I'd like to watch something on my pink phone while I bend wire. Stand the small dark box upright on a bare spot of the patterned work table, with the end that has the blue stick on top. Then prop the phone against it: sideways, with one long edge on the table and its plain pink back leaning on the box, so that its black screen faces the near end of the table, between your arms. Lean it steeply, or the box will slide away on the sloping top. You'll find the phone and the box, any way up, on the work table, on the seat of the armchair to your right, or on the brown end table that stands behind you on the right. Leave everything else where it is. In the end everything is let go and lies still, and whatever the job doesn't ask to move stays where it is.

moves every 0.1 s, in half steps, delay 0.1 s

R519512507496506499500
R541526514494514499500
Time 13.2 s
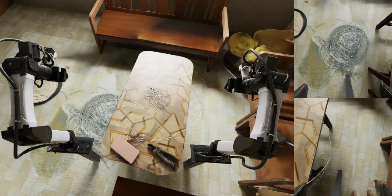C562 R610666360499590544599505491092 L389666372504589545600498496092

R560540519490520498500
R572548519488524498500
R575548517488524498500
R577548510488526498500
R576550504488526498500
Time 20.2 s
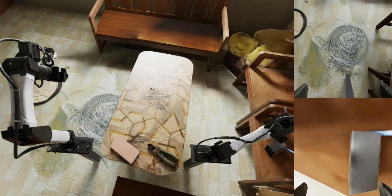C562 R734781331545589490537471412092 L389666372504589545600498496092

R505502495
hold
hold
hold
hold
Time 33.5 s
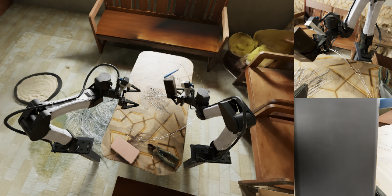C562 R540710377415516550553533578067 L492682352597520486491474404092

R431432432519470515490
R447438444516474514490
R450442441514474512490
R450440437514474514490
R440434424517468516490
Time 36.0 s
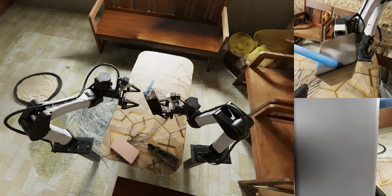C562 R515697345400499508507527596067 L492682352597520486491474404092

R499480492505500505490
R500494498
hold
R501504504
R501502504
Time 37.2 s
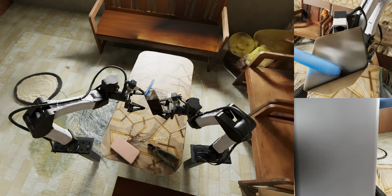C562 R515694344400496507505525597067 L502684348596524485491475404092

L530500508500494498500
L526500508
L525502504
L520504501
L518500501
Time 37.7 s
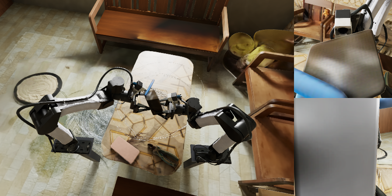C562 R515694344400496507505525597067 L507686348596524487493476403092

L518498501
L518498501
L518500501
L512500502
L507498503
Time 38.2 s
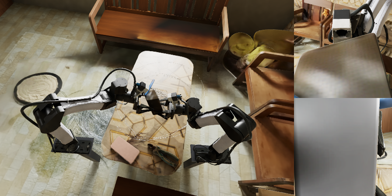C562 R515694344400496507506525597067 L511686347596524487493476403092

L503496504
L503494504
L500496502
L500496502
hold
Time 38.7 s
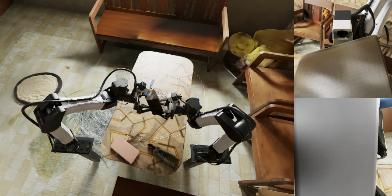C562 R515694344400496507506525597067 L511686348596523487493475403092

hold
hold
hold
hold
L500502500500500502460
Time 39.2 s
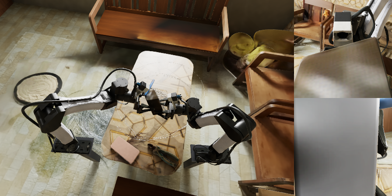C562 R515694344400496507506525597067 L511686348597523487493475403092

L500502500500500502460
L500502500500500500460
L500500500500500500460
L500502500500500502460
L500502500500500500460
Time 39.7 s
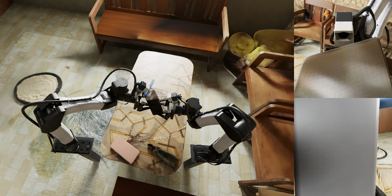C562 R515694344400496507505525597067 L511686348597523488494475403068

hold
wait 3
R500500500498500498526
R500500500498500498526
R500500500500500500521
L497488496
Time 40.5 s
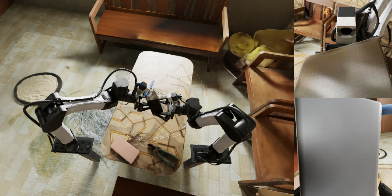C562 R515694344400496507506525597091 L511688349596525488495474404068

L497482494
L497482494
R522494497 L497482494
R544486495 L497484494
R569482491 L497484494
R580486483495494497500 L497484494
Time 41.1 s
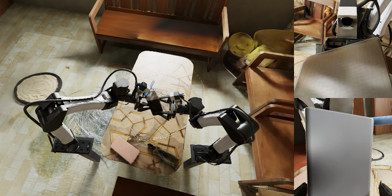C562 R521690346401495511509523597091 L511688349596525488495474404068

R577490476495492497500 L497486496
R557492477493492493500 L497488496
R540494484490492487500 L498494498
R520494489492494485500 L500514498503502508490
R505480495500496486500 L500530500504502515490
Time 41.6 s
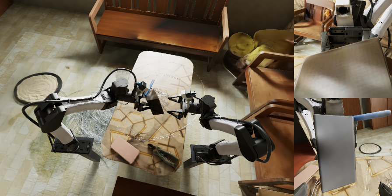C562 R533690345401503512513533594091 L511687348596524488495474403068

R496470499508498487500 L498552500510504527490
R494466501510500486500 L500558502517506530490
R495470497511502482500 L499558506525510532490
R497470492511502480500 L502556510529512532490
R495470483513500480500 L502570512527514528490
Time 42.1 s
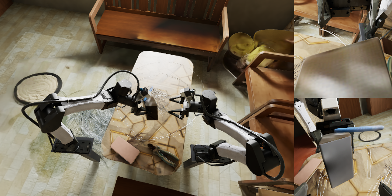C562 R533688343403519512519538591091 L506700345587547484496475403068

R495468479513500480500 L502586510524514525490
R494474485512498486500 L504574512517510518490
R484478474507498481500 L505564509512506512490
R473486460498498472500 L505562507505504507490
R461484443495500466500 L505562505501502508490
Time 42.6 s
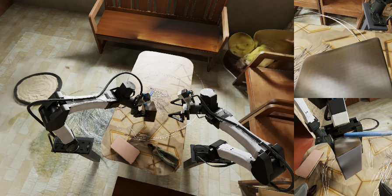C562 R531686335407535509523538589091 L506707346582555486492486401068

R457482446499504466500 L498570500498502510490
R469486468500508476500 L496564499496502513490
R469490472498514474500 L498558500498502510490
R466492461495514470500 L498556500497502509490
R464490461496514472500 L498556500497502509490
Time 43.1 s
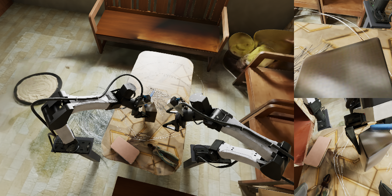C562 R523685322417555505528535589091 L506712346582555486492487401068

R456492466498516472500 L496554499496500511490
R450492465497518468500 L496548499496500511490
R448490468498518472500 L498542500496500511490
R438494477498518474500 L498540500497502509490
R430502483496518474500 L498540500497502509490
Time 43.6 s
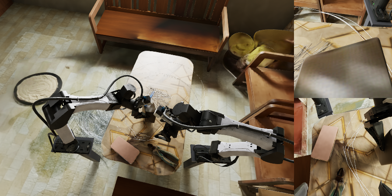C562 R512684311430572506538530588091 L506714346581556485492486401068

R420508480496516474500 L498534500497502509490
R420518478494514477500 L500520500
R420522478495514479500 L500506500
R420528478493512479500
R445520486496510486500
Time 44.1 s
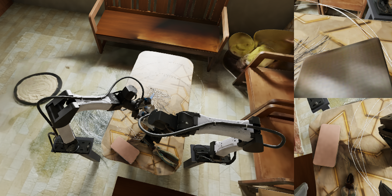C562 R496688306446584506548525584091 L506719346579559484492485402068

R447526482496508486500
R446532476498508484500
R428544467497506482500
R452540475498506484500
R458538476498506486500
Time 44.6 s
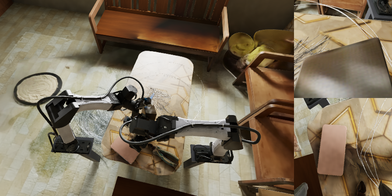C562 R485696301456590506553520583091 L506718346579559484491485402068

R460532476500506490500
R455538473500506490500
R463544473500504486500
R473534480500506488500
R475526484501504492500
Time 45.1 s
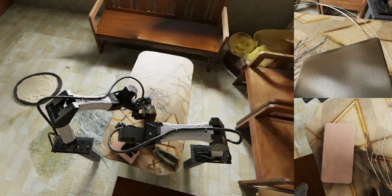C562 R478702298463593507556516581091 L506718346579559484491485402068

R479522485501504496500
R481522485501502496500
R484524486501502494500
R484524486501502494500
R484524486501502494500
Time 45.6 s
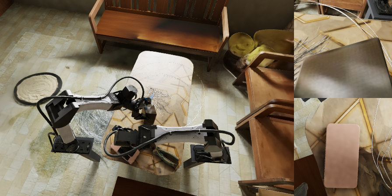C562 R476705296465593508557515581091 L506718346579559484491485402068

R486524486501502494500
R488520488
R493516491
R493512493
R493512493
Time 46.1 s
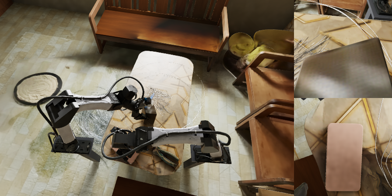C562 R474706295466594508558514580091 L506718346579559484491485402068

R493512493
R495514493
R497512494
R497506496
hold
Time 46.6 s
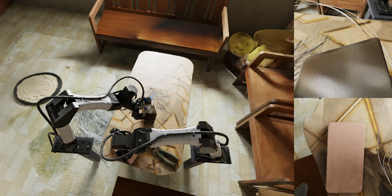C562 R474708294468594508558513580091 L506718346579559484491485402068

hold
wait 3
L500506500
L500512500
L500512500
L498510498
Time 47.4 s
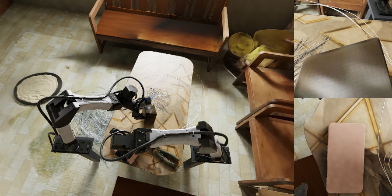C562 R473708294468594508558513580091 L506719346580559484491485401068

L496510499
L496510499
L496510499
L496510499
L496510499
L495510497
L495510497
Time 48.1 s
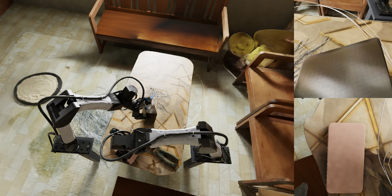C562 R473708294468594508558513580091 L507719346580558484491486401068

L495510497
L495510497
L495510497
L495510497
L495510497
L495508497
L495508497
L495508497
L495508497
L495508497
L496508499
L496508499
L496508499
L496508499
L496508499
L496506499
L496506499
R494518503 L496506499498498502526
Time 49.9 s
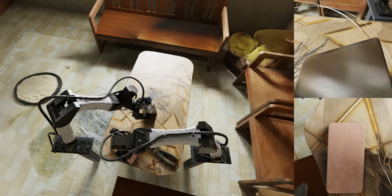C562 R473708294468594508558513580091 L507719346580558484491486401068

R489534506 L496506499498498502526
R483562509498502500500 L480494501500498500521
R486584512 L478462514503500495500
R502574512499502492500 L483458511505500493500
R512562510498502490500 L479434520508500489500
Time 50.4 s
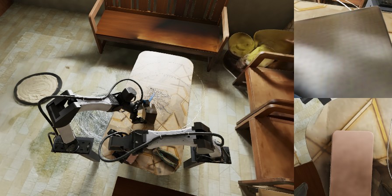C562 R469716294465593508558514580091 L501723344576562482493480402091

R509542509 L473426518510502486500
R507536509 L469428519510502486500
R509540509 L475432518510502486500
R512538510499502494500 L484442513508502489500
R514536510 L487448510508502489500
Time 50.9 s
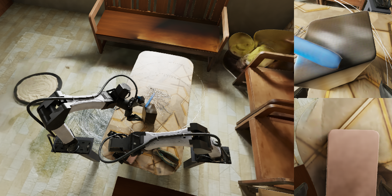C562 R468720294466594508558514580091 L495717346577562482493481402091

R514534510 L489450510508502489500
R514534510 L489452510508502489500
R514532510 L490450512508502489500
R514534510 L490452512508502489500
R514534510 L490452512508502489500
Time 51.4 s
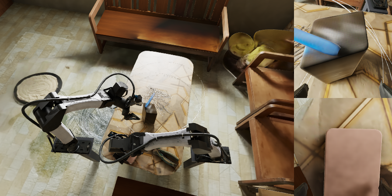C562 R468722294465593508558514580091 L492715346577561482492480402091

R514532510 L494454511509500491500
R514528510 L497458509509500491500
R514524510 L502460510511500490500
R514524510 L504462510509500491500
R513524508 L504464510509500491500
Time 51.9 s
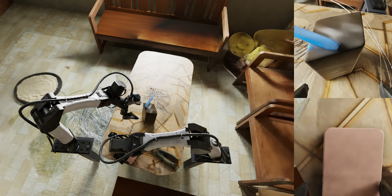C562 R468723294466594508558514580091 L491714346577561482492481402091

R514524510 L504464510509500491500
R513524508 L504468510509500491500
R514522510 L503476508505500493500
R513524508 L505486505
R513524508 L505490505
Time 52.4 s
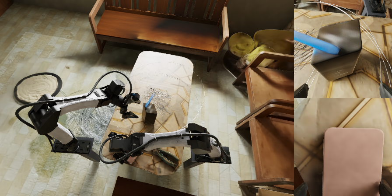C562 R468723294466594508558514580091 L490710347579559483492483402091

R514524510 L505492503
R514522510 L505492503
R513524508 L505492503
R513524508 L505494503
R513524508 L505494503
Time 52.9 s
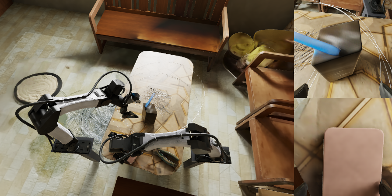C562 R468723294466594508558514580091 L491710347579559483491484402091

R513524508 L502496502
R514524510
R514524510
R513524508
R512508514497506494500
R511492519497510492500
R509492519497510494500
R499490516498508500500
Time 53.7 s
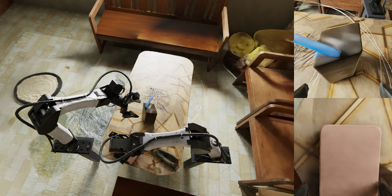C562 R470723295470595509560512579091 L491709348580558484491484402091

R494488511498506502500
R493490509
R493490509
R495492509
R497494509
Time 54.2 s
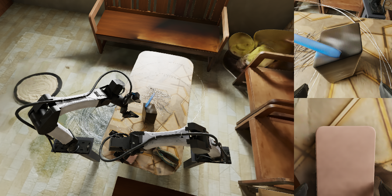C562 R470723296469595509561513578091 L491709348580558484491484402091

R499496504
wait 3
R500506498498498500500
R500512498498496500500
R500518498498494498500
R502524498498494498500
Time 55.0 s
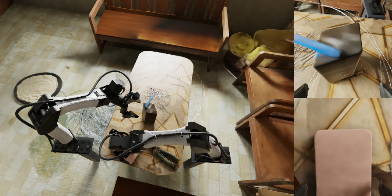C562 R469722297469595509562514577091 L491709348580558484491484402091

R501528496500494498500
R503526495500494498500
R510526496499494496500
R514526496499494496500
R514524496499494494500
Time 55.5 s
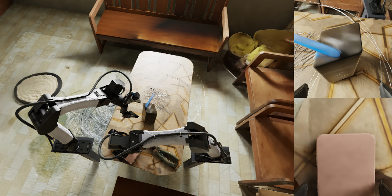C562 R468723297467594508561515577091 L491709348580558484491484402091

R514520496499494494500
R512518496499496496500
R512518496501496496500
R510516496
R506506497
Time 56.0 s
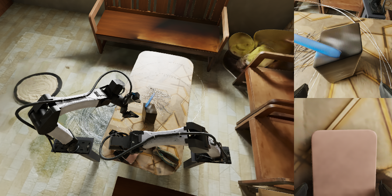C562 R469726296469595508561514578091 L491709348580558484491484402091

hold
hold
hold
hold
hold
R500498502500500500460
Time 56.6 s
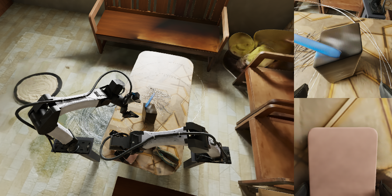C562 R470726296469595508560513579091 L491709348580558484491484402091

R500498502500500500460
R500498502500500500460
R500498500500500500460
R500498500500500500460
hold
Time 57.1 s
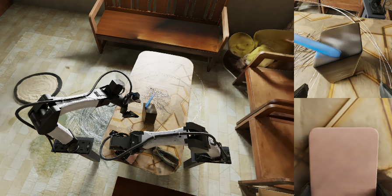C562 R470726296469595507560513579079 L491709348580558484491484402091

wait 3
R502474500
R504452499
R508424501
R508398501499500508490
R500382502498500514490
R515376504495500521490 L492488501
R530382508492502526490 L482478503
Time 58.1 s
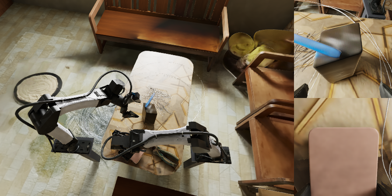C562 R476719296477597507561509579079 L491709348580558484491484402091

R556398511491502520490 L477466506
R573428511490502514490 L485456504509508495500
R578452508489500510490 L494454499515516492500
R580464504487500510490 L499456494519520491500
R547466501490500512490 L499470494515516494500
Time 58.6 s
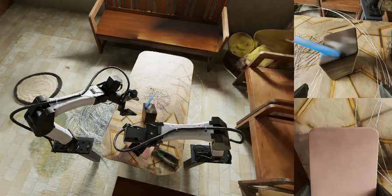C562 R492709299474596503562515577079 L488702348580558483487488402091

R545464505484500515490 L505470491517518493500
R552468512478500518490 L508470489519520493500
R565470516476500516490 L512468488521522491500
R561460517469500523490 L516464483524528488493
R559458513462500530490 L517462479528532487493
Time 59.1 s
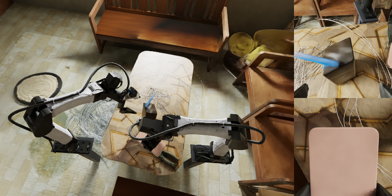C562 R506707304470595493564526573079 L490695348581556481477501403089

R542450520457498535490 L520458473532536485487
R522440523456496539490 L520458471534536485490
R502430524459494547490 L517462469534536485486
R500424524461494549490 L518460471534536485490
R500414524466494554490 L517460469534538485486
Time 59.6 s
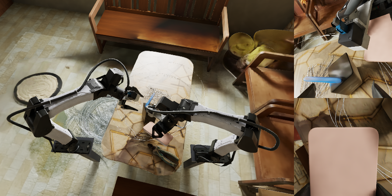C562 R515700315452584474561553558079 L494684345582552477460524412067

R500406528469494558490 L517460469534538485490
R504400528475494561490 L517466469532536485494
R507394529479494562490 L517472469530534485500
R504406514486494553490 L514490475522528488500
R498420500491492544490 L512504484513520494500
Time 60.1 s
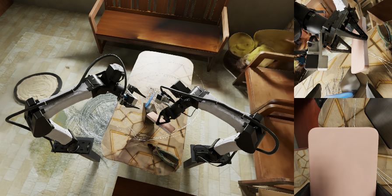C562 R519691327431564466547576546079 L497672340583547471448548429057

R495430493495492535490 L508514489506514499500
R495436495497492531490 L508514489504512501500
R498440498496494529490 L508512489502512502500
R497444496498496527490 L508514489502510502500
R495448495499496522490 L507518491498508502500
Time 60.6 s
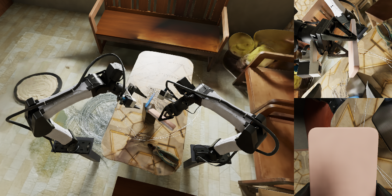C562 R520686328425555464539581544079 L497671339583546470446554435057

R495452491499496518490 L507520493497506505500
R495456491501496518490 L505520493497504505500
R495456493501496518490 L505520495495504505500
R495456493501496518490 L505522495495504505500
R493462495500496514490 L505520495495504505500
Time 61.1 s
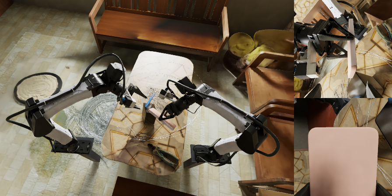C562 R520684327423552463535583544079 L498671339583547468445554436057

R493472497500496510490 L503514495
R494480501501498508490 L502506498
R498490500 L500502498
hold
hold
